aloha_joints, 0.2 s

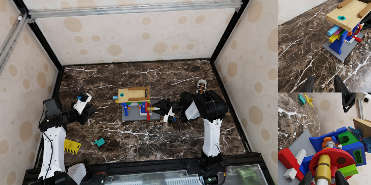R joints 12 125 39 75 -78 -78, 316 -73 77, 2 100 -4, 38 3 93, 34. L joints 16 62 47 -39 50 47, 278 253 200, 58 -63 -52, -74 -67 0, 33. Camera -113 46 927, 54 -4 -84, -7 -100 0
[0.282, 1.078, 0.813, -0.689, 0.879, 0.827, 0.35, 0.202, 2.179, 0.679, 1.316, -1.357, -1.364, 0.36]

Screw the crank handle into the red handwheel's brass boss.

[0.282, 1.078, 0.813, -0.689, 0.879, 0.827, 0.36, 0.202, 2.183, 0.686, 1.313, -1.362, -1.427, 0.33]
